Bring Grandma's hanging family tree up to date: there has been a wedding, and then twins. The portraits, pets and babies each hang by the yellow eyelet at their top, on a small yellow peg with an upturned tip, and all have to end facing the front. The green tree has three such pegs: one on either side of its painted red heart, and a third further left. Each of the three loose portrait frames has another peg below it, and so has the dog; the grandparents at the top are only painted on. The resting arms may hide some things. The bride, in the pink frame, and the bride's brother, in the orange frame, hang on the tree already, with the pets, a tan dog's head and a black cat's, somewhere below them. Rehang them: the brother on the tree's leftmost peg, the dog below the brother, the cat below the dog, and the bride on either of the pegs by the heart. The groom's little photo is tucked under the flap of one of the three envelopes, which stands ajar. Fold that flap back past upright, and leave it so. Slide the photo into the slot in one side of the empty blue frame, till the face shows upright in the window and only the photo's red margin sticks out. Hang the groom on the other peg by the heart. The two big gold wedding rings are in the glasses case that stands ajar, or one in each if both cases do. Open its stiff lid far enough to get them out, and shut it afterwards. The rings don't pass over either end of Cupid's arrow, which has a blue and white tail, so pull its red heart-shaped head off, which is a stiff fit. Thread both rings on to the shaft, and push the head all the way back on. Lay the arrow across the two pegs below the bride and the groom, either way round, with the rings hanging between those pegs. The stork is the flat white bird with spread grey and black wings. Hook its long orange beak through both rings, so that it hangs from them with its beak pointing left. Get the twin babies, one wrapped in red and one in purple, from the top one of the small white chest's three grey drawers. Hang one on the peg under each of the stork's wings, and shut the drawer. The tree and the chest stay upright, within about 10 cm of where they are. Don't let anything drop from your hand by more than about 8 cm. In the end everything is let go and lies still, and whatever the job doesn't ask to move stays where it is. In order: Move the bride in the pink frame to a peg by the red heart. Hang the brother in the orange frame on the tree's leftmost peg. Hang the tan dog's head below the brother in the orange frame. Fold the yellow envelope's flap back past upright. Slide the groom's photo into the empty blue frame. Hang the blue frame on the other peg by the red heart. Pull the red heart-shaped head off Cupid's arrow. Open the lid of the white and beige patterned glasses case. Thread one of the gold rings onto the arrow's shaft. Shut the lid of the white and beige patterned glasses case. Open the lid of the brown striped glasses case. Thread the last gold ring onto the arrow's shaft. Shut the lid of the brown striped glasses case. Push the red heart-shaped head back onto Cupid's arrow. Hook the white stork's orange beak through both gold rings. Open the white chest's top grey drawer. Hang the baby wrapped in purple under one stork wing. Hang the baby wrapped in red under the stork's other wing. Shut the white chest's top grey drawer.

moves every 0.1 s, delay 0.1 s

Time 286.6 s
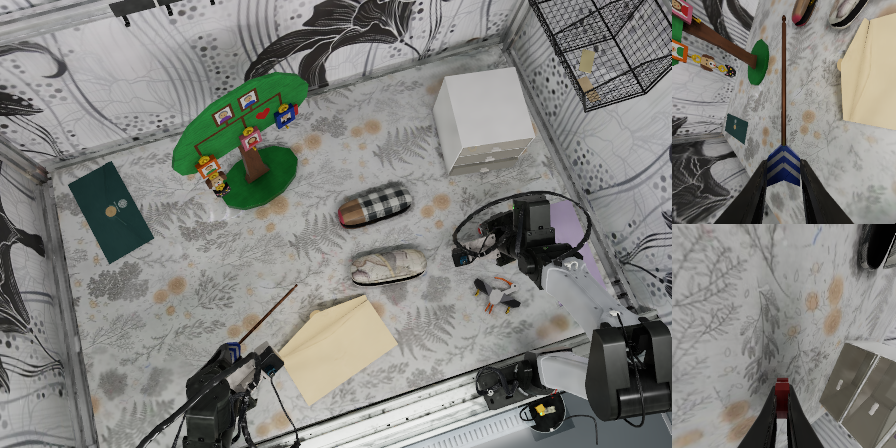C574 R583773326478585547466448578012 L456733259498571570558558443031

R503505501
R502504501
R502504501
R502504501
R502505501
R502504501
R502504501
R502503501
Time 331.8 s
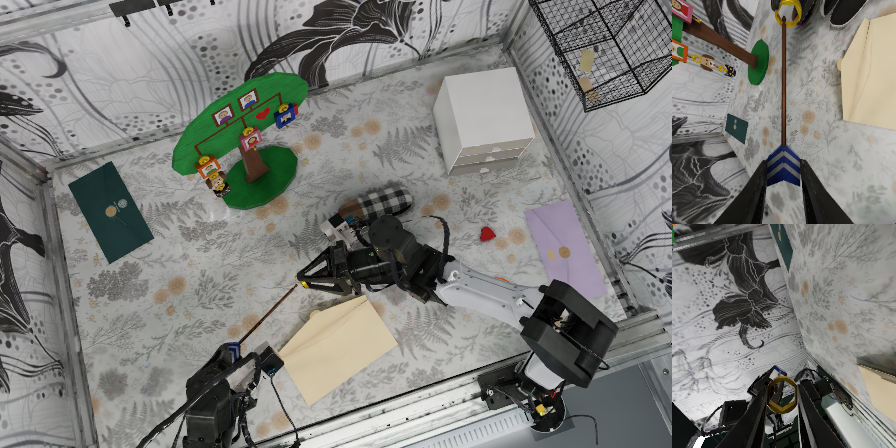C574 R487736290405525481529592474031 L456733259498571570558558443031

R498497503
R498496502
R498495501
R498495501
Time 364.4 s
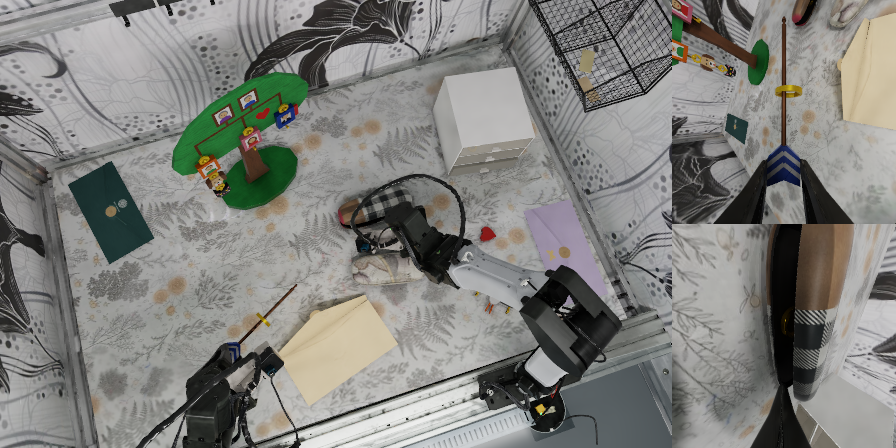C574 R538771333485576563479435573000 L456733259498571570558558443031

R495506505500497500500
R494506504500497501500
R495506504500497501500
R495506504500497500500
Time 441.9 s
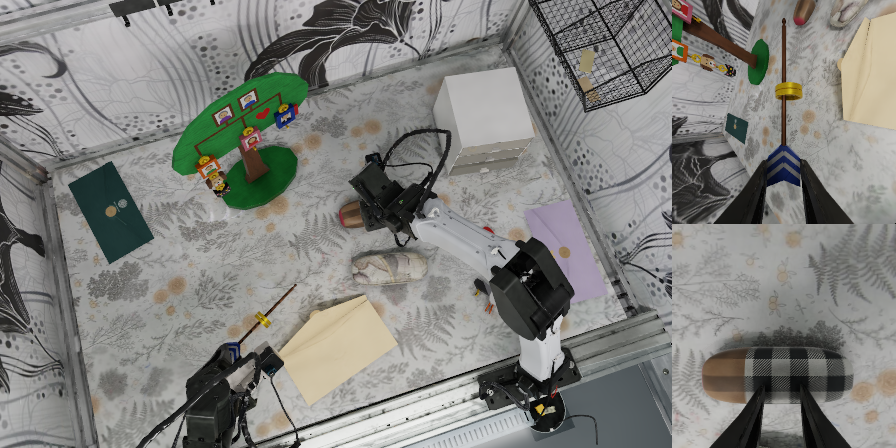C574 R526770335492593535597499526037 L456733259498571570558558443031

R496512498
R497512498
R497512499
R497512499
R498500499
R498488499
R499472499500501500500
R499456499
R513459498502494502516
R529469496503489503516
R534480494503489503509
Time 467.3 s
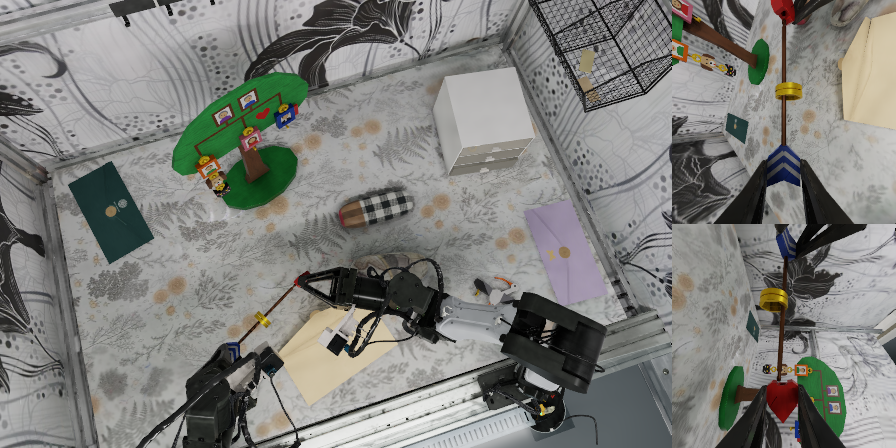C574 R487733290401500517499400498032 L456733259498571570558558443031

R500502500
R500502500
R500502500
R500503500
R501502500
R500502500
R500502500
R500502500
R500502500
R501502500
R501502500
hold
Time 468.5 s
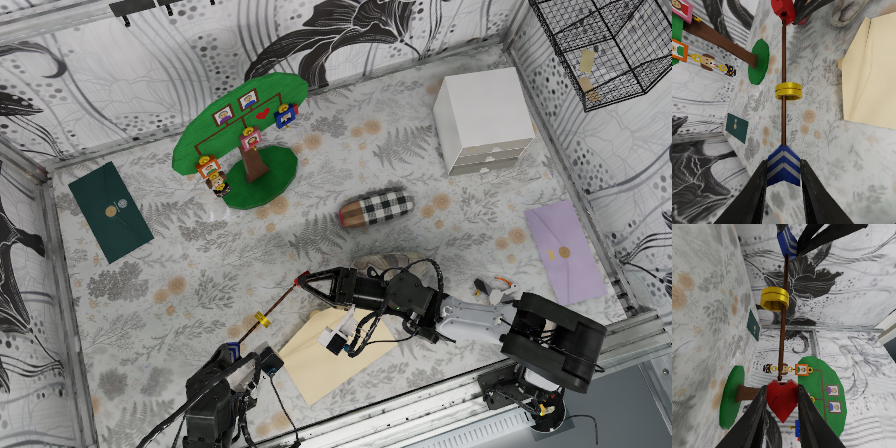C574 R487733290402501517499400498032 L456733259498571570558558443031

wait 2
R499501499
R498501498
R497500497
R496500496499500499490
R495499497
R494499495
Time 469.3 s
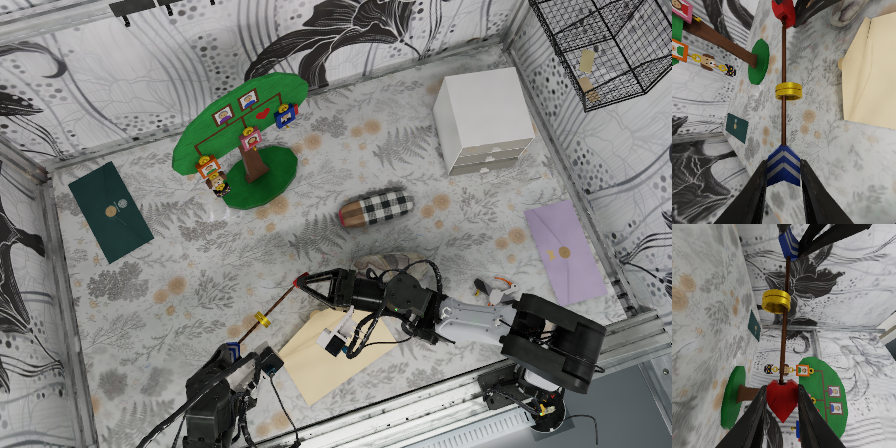C574 R486734289402502518498400498032 L456733259498571570558558443031

R494499494
R493498493
R493498493
R492498492
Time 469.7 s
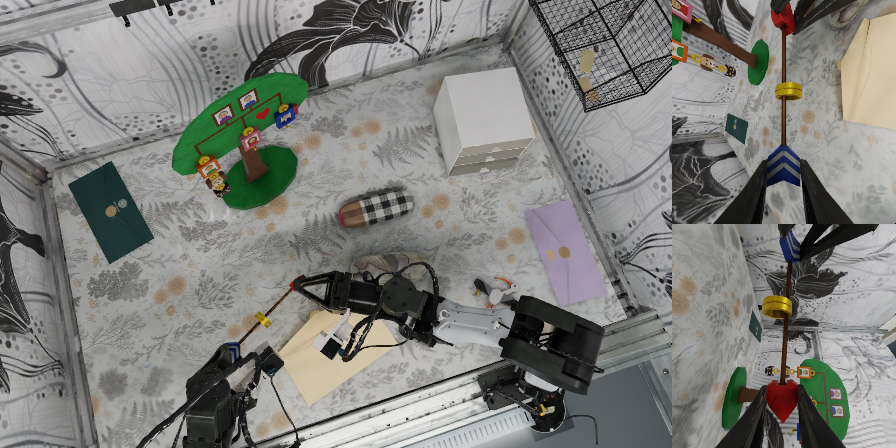C574 R484734288402503519497400499032 L456733259498571570558558443031

R494498494
R495498494
R496498493
R497498493500497501490
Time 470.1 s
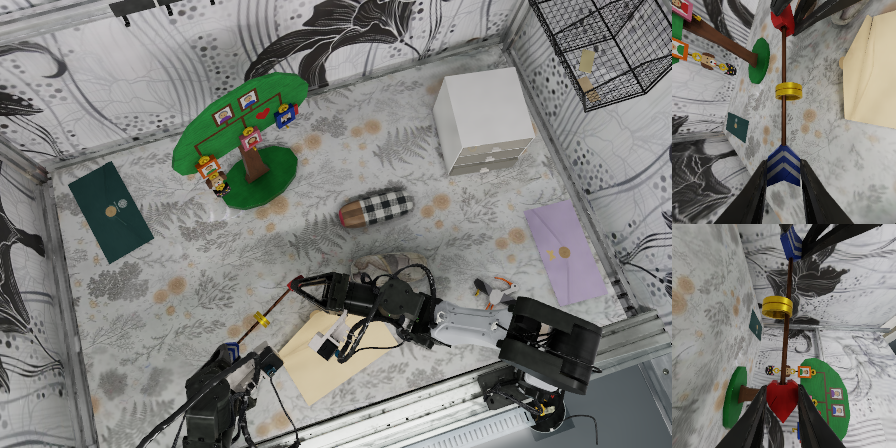C574 R484734288402503520497400499032 L456733259497571570558558443031

R497498493500497501490
R497497493500497501490
R497497493500497501490
R497498493500497501490
R497497493500497501490
R497497493500497501490
R497497493500497501490
R497497493500497501490
R497497493500497501490
R497497494500497501490
R497497494500497501490
R497497494500497501490
R497497494500497501490
R497497494500497501490
R498497494500497501490
R498497494500497501490
R498497494500497501490
R498497494500497501490
R498497494500497501490
R498497494500497501490
R498497494500497501490
R502497499
R506498503
R510498507500498501490
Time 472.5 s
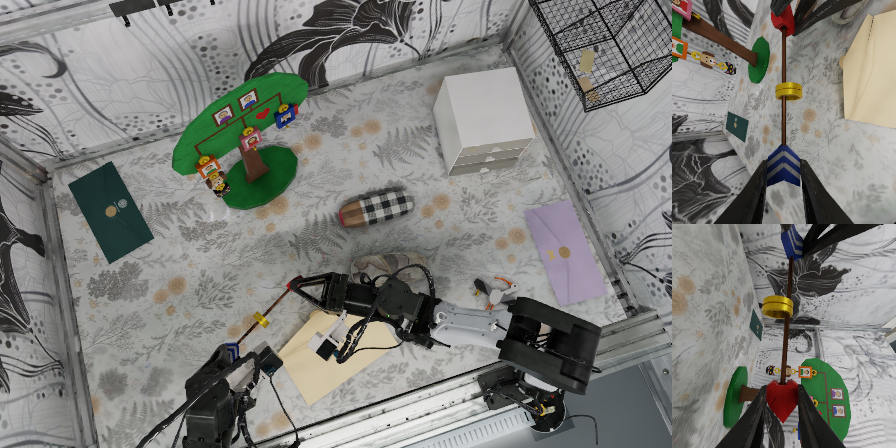C574 R483734288402504520496400499032 L456733259497571570559558443031

R514499511
R517500515500501500490
R519500518
R519501517500504500490
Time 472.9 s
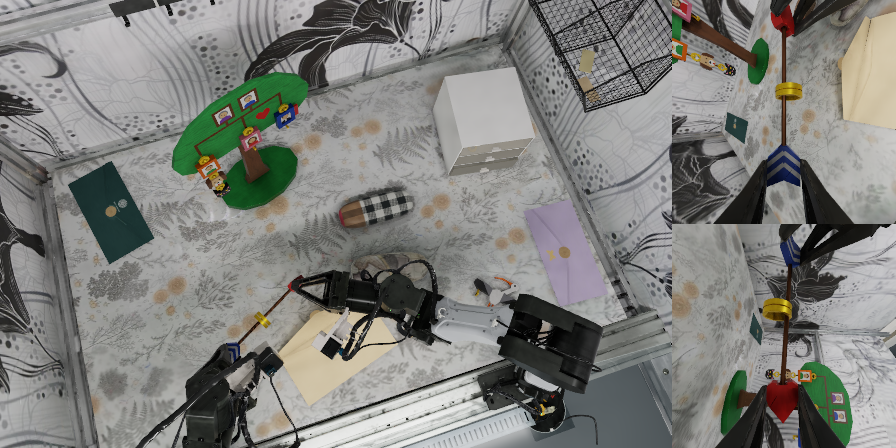C574 R484734288401503515497400499032 L456733259498571570559558443031

R519501520500506500490
R519503522500507499490 L497500500
R520504524500509499490 L497500500
R520504524499509499490 L496500499
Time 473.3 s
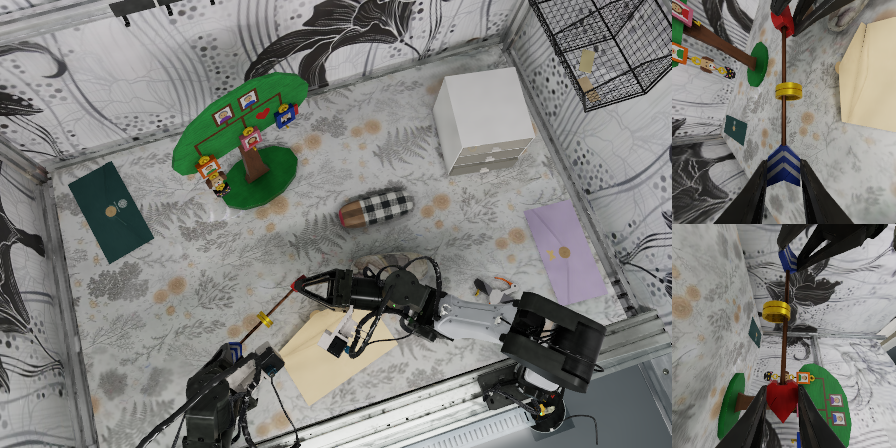C574 R485733288401502511498400499032 L457733259500571570559557442031

R519505523499509499490 L495501499
R517505522498508500490 L494501499499498502490
R516504521498507501490 L494501499499498502490
R515504520497506502490 L494501499499498502490
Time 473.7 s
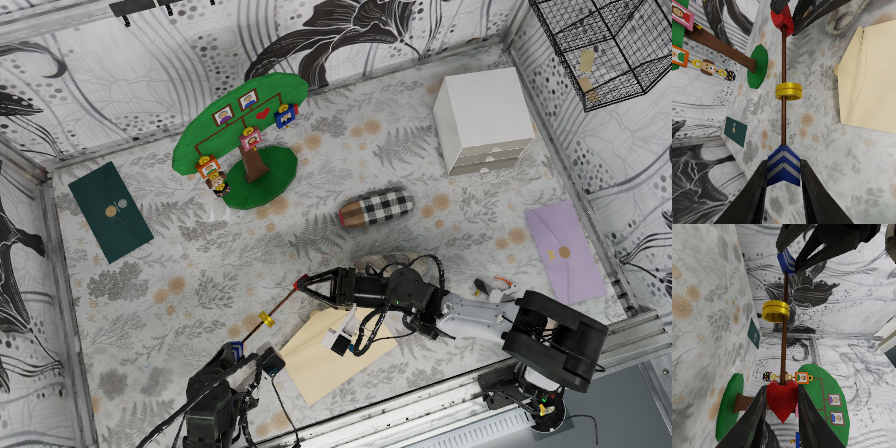C574 R486733288400501509499400498032 L458733260501571571558557442031

R514505519497505502490 L494502498499498503490
R513506518497505502490 L493503497498497503490
R512508518497506501490 L493504496498497503490
R512509518497507500490 L492504496497497503490
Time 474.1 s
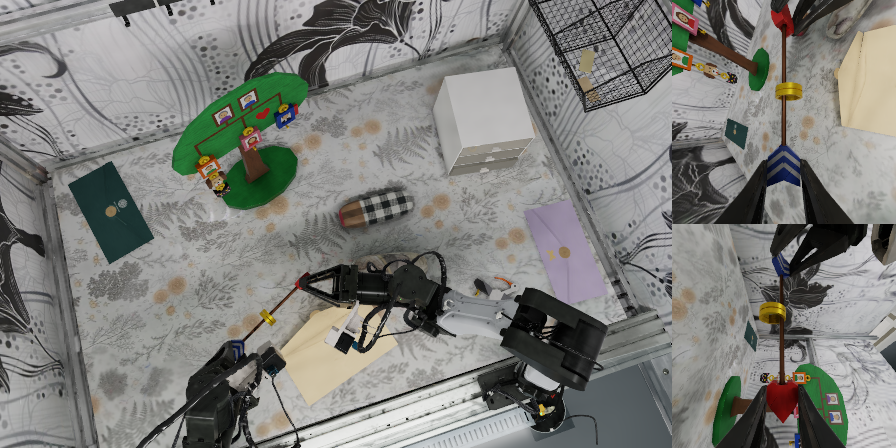C574 R487732289400498506502400500032 L458732260502570572558557443031

R512509518498507500490 L492504496497497503490
R512509518498508499490 L492504496497497503490
R511509518498508499490 L492504496497497503490
R511509518498508499490 L492504496497497503490
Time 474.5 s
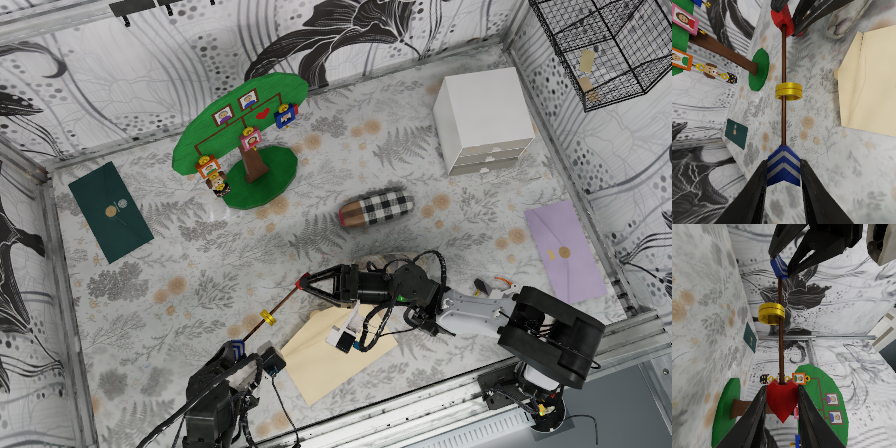C574 R487732289400497505503400500032 L458732260502570572558557442031

R511509518498508499490 L492504496497497503490
R511509518498508499490 L492504496497497503490
R511509518498508498490 L492504496497497503490
R511509518498508498490 L493504496497497503490
R511509518498508498490 L493504496497497503490
R511509518498508498490 L493504496497497503490
R511509518498508498490 L492504496497497503490
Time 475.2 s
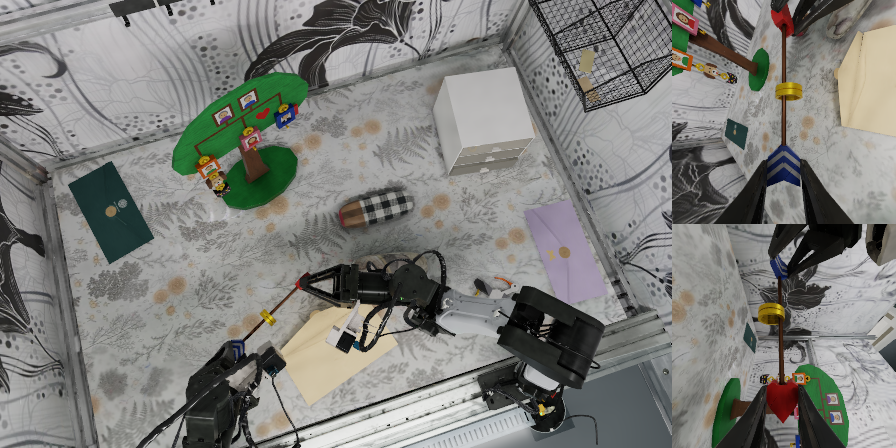C574 R487732289400497505504400501032 L458732260502570572558557442031

R510508517498508498490 L492504496498497503490
R507505513499507499490 L493503497498497503490
R504502507500504500490 L493502497499497502490
R502500504 L493502497499497502490
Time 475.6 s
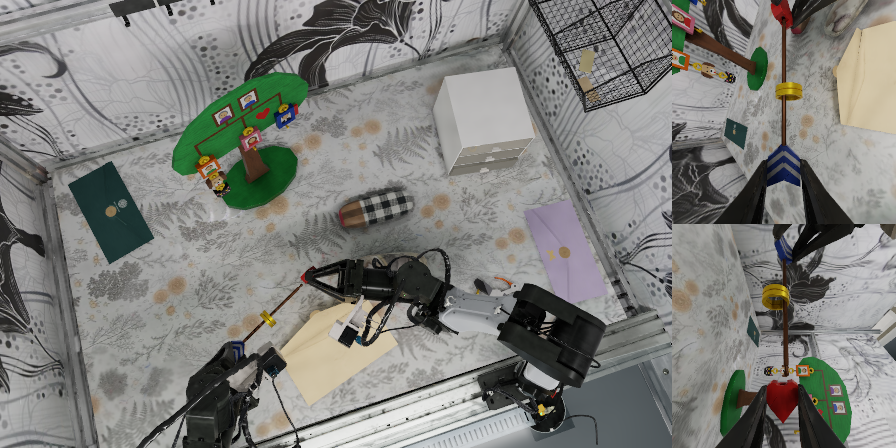C574 R490734292401498510502400502032 L458733260502570571557557442031

R502500503 L493502498499497502490
R502500503 L493502498499497502490
R502500503 L493502498499497502490
R502500503 L494502497499497502490
R502500503 L494502498499496502490
R502500503 L494502497499496502490
R502500503 L493502498499496502490
R501499502 L493502497499496502490
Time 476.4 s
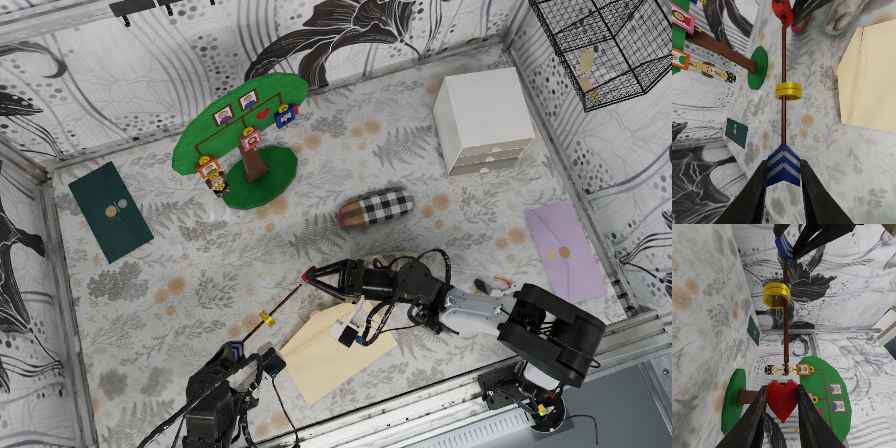C574 R490734292401498511502400502032 L458733260501570571557558442031

L494502497499496501490
L494502497499496501490
L494502497499496501490
R499498497 L494502498499496501490
R498497495501499501490 L494502498499496501490
R498497494 L494502498499497501490
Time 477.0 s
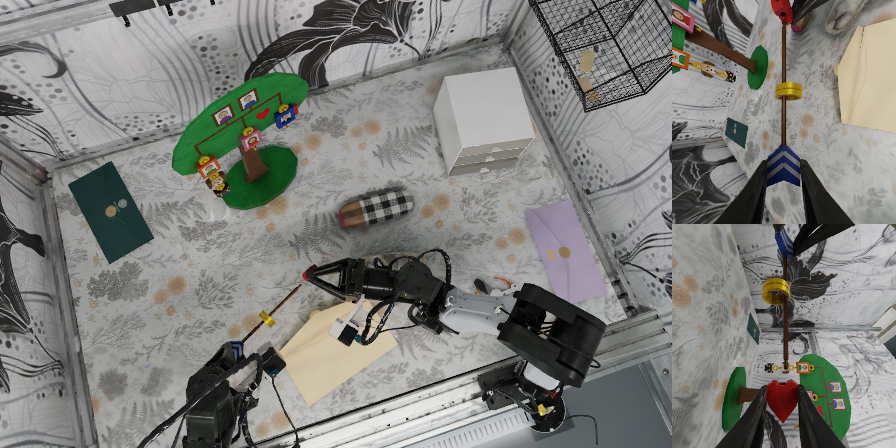C574 R490734293401498512502400502032 L458733260501570571557558442031

R498496493501498501490 L495502498499497501490
R497496491501498502490 L495502498499497501490
R497496492501498501490 L496502498
R497497492 L495501498499497501490
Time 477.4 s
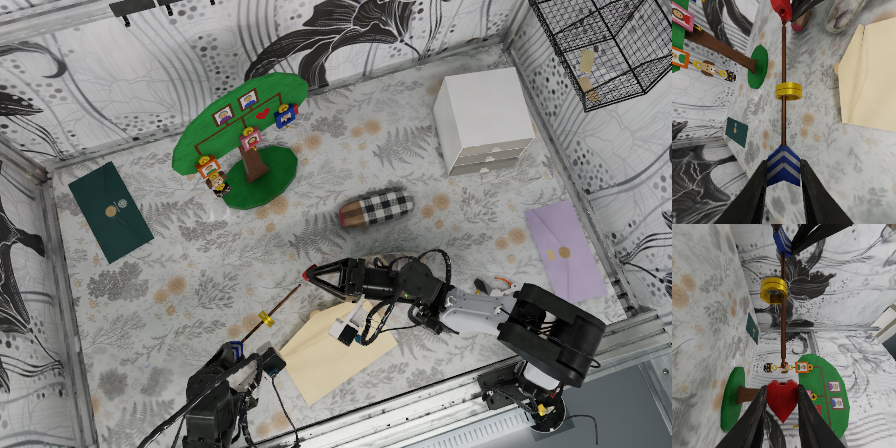C574 R490734293401498512503400501032 L458733260501571571557558442031

R498498494 L495501498499497501490
R498498494 L495501498499497501490
R498498494 L496501498
R498498494 L496501499
R498498494 L495501499500497501490
R498498495 L495501499499497501490
R499498496 L495501499
R500498498 L496501499
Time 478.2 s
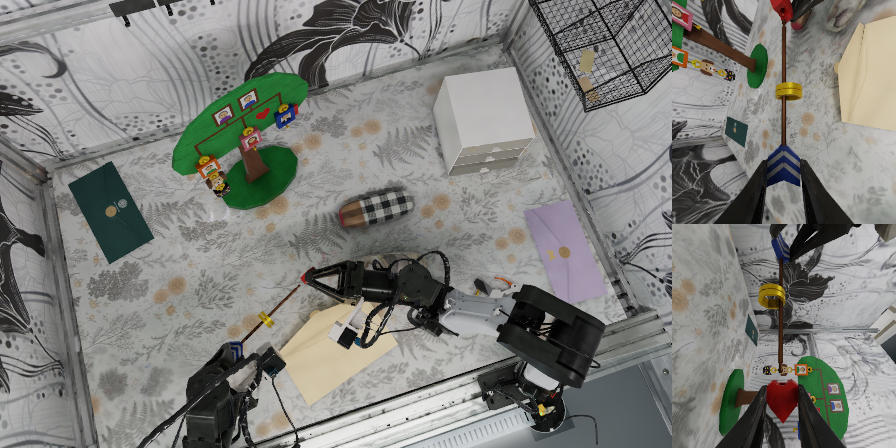C574 R490733291401497511503400501032 L457733259500571571557558442031

R500498498 L496501499
R500498498 L496501499
R500498498 L496501499
R500498498 L496501499
R500498498 L496501499
R500498498 L496501499
L496501499
L496501499
L496501499
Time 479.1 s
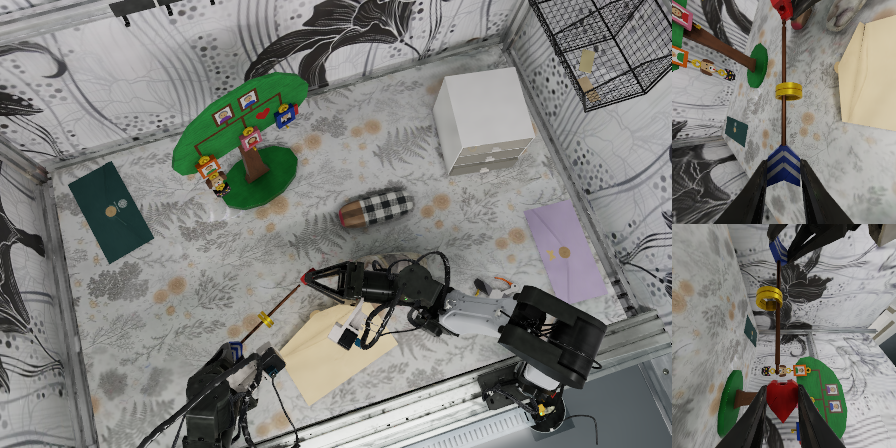C574 R489733291401496511504400501032 L457733259500571571557558442031

R500502500 L496501499
R500502500 L496500499
L497500499
hold
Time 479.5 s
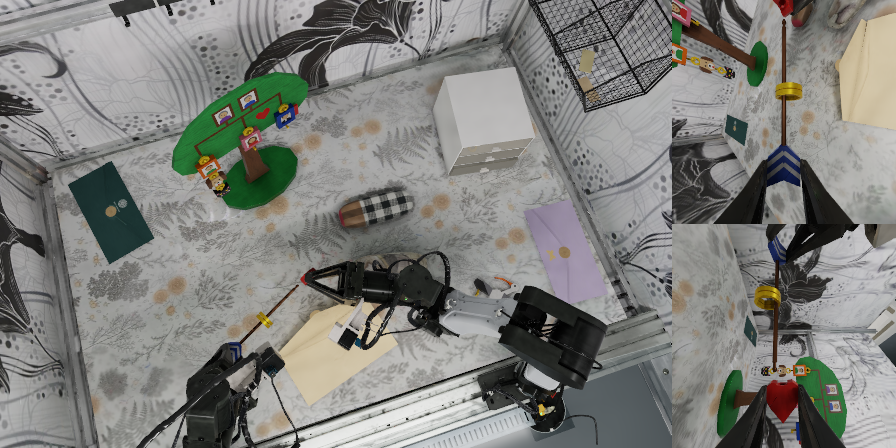C574 R489732291401496511504400501032 L457733259499571570557558442031

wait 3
R498502499500501500490
R497503498499502499490
R496504498499504499490
R496506500498505498490
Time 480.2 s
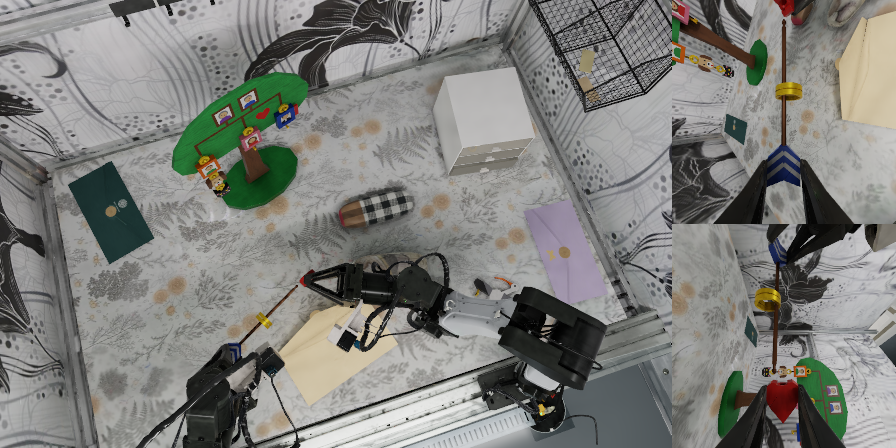C574 R489733290401497511503400501032 L457734259499572570558557442031

R496506501498506498490
R496506502498506498490
R498505503499505499490
R499503504499504499490
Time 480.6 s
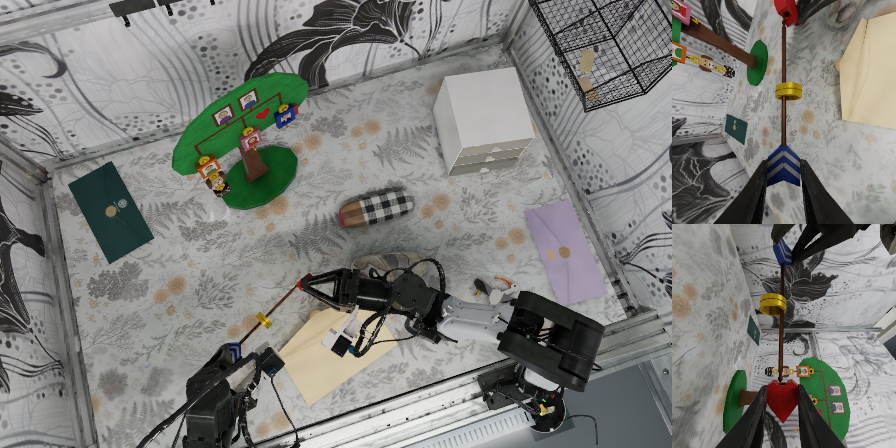C574 R488734289401499514501400502032 L457733259499572570558558442031

R500503504
R500502503
R500502502
R500501502
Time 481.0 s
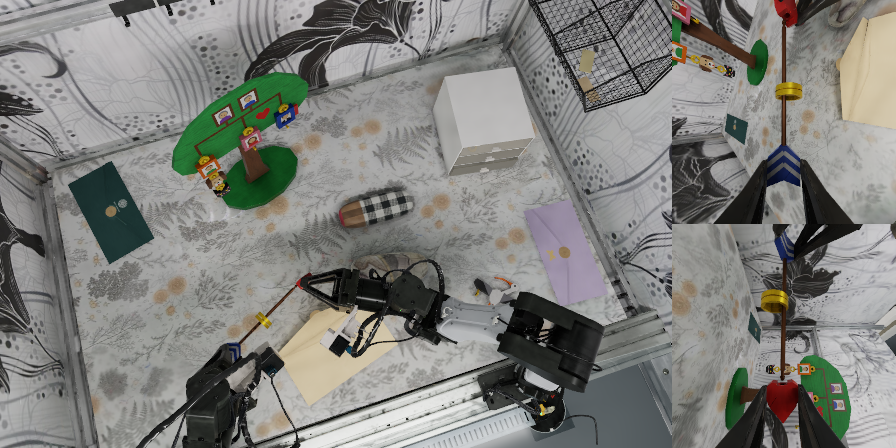C574 R488734289401499517501400502032 L456733259498572570558558442031

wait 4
R498499502
R497498502
R497498501
R497497501
R497497501
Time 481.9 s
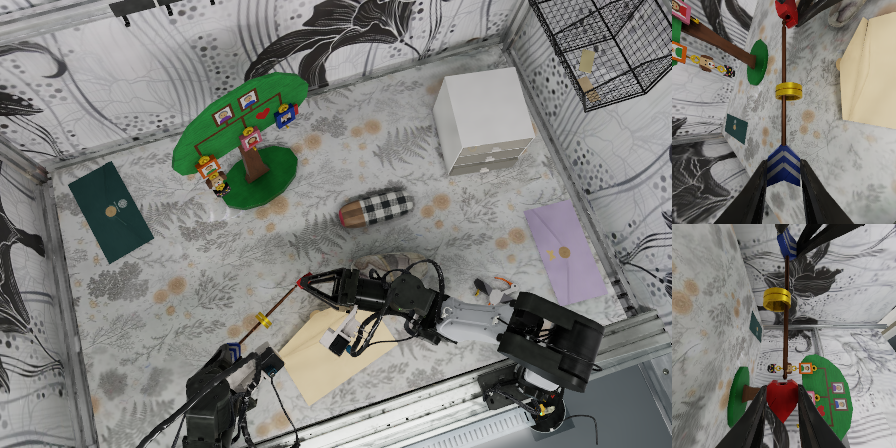C574 R488735290402501517500400503032 L456733259498572570558558442031

R497496501
R497496501
R497496501
R497496501
R497496501
R498496501
R498496501
R498498501
R499498501
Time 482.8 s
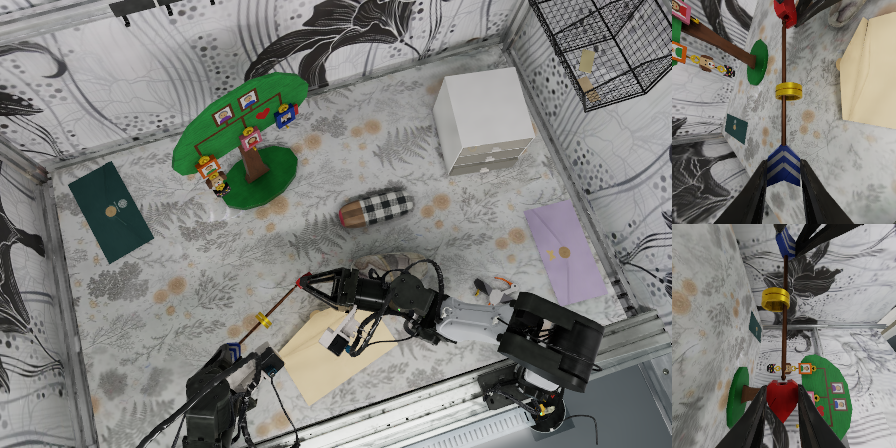C574 R487735290402500518500400502032 L456733259498572570558558442031

R499498501
R499498501
R499498501
R499498500
R499499500
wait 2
R498500499
R497500498
R496500497
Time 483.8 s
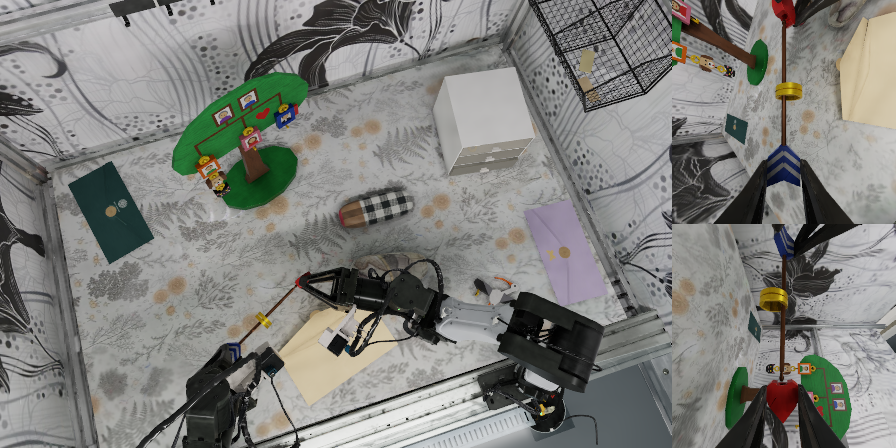C574 R487734290402500517501400502032 L456733259498572570558558442031

R496501497
R495501496
R494501495
R493501493
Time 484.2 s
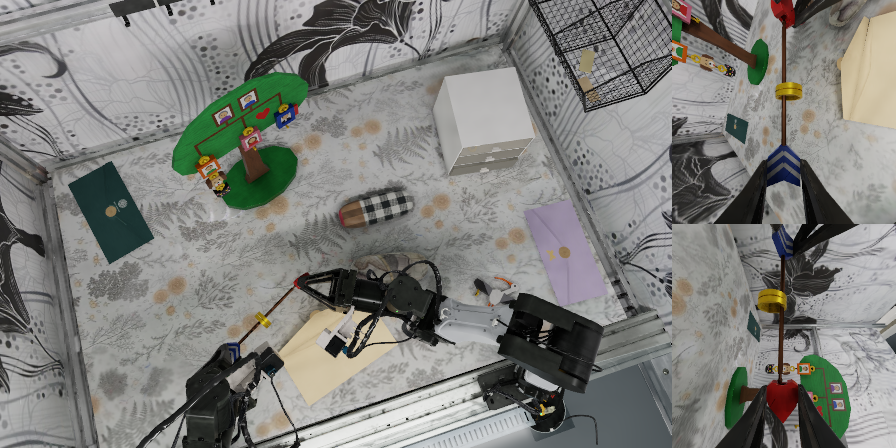C574 R486734289402500519501400502032 L456733259498571570558558442031

R492501492
R491501490
R490501488500497500490 L502501500
R492500489500497500490
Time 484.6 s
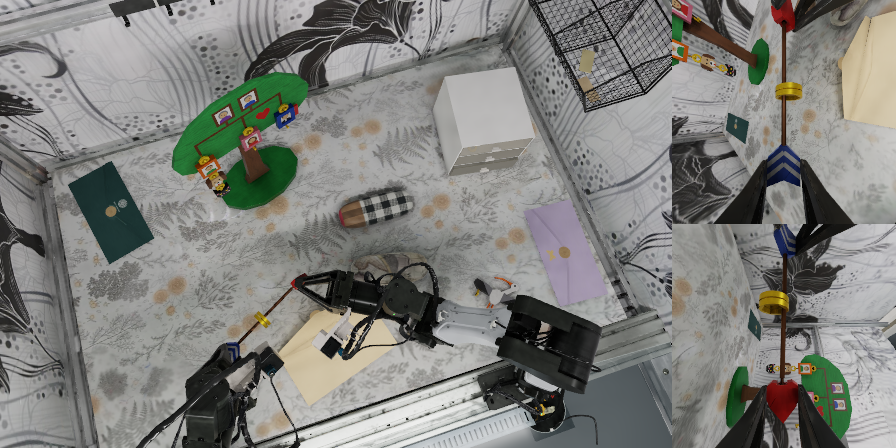C574 R485734288402501520500400503032 L456733259498571570558558443031

R495500494
R496501494
R496500494500497501490
R496500493500497501490
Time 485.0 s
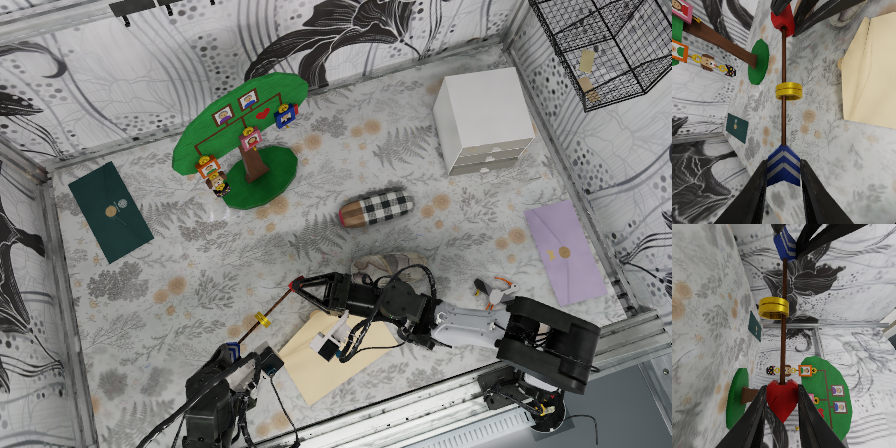C574 R484734288402501521500400503032 L456733259498571570558558443031

R496500493500497501490
R496501493500497501490
R496500494500497501490
R496500494500497501490
R496500493500497501490
R496500493500497501490
R496500494500497501490
R496500494500497501490
R496500493500497501490
R496501493500497501490
R497500494500497501490
R497500493500497501490
R497500493500497501490
R496500493500497501490
R497501494500497501490
R497501493500497501490
R497500493500496501490
R497501493500496501490
R496501493500496501490
R496500493500496501490
R495500485500489501490 L505496504503502498490
R493499476499482501490 L511491509506505496490
R492499469499479501490 L514486512508506494490
R491498463499478502490 L517483514509508493490
R491498460499479502490 L520480515510509492490
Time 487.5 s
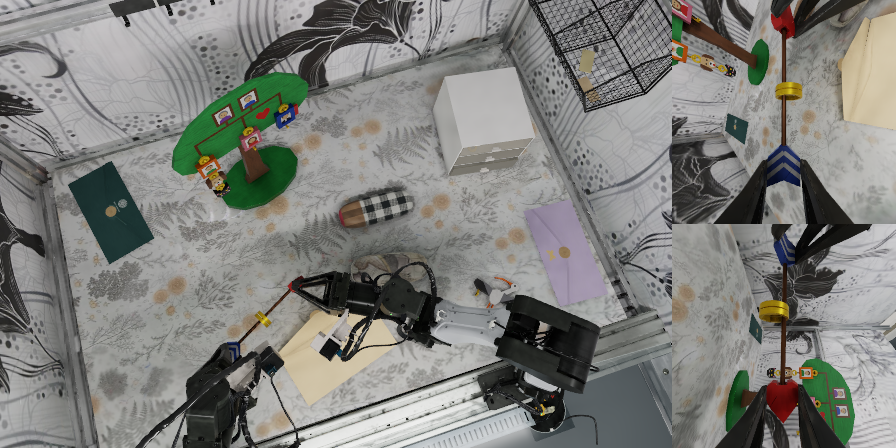C574 R484734288402502517499400503032 L456733259498571570558558443031

R491499461500480502490 L519480515510508493490
R491499458500479502490 L521478516511509492490
R491499455500477502490 L523477517512510492490
R491499452500476501490 L524475518513511491490
R491498449500475501490 L526473519514512491490
R490498447500474502490 L528471520515512490490
R490498444500472502490 L529470521516513489490
R490498444500472502490 L529470521515513489490
R490498444500473502490 L529469521515513490490
R491497444500473502490 L529469521516513490490
R491497445500473502490 L529469521516513490490
R491497445500473502490 L529469521516513490490
R490497444500473502490 L529469521516513490490
R490497444500473502490 L529469521516513490490
R491497445500473502490 L529469521516513490490
R491497445500473502490 L529469521516513490490
R490497444500473502490 L529469521516513490490
R492498456500478502490 L523475517512510492490
R493498465500482502490 L517480514510508494490
R493498469500483502490 L515483512509507495490
R494498474500486502490 L512486510507505496490
R495498479500488502490 L509488508506504497490
R496498482500490502490 L507491506504503498490
R496498485500491502490 L506492505504503498490
R496498486500491502490 L505493504503502498490
R497499489500493502490 L503494503502502499490
R498499492500494502490 L502496501502501500490
R498499495500495501490 L500497500501500500490
R499499496500496501490 L499498499500500501490
R499499496500496501490 L499498499
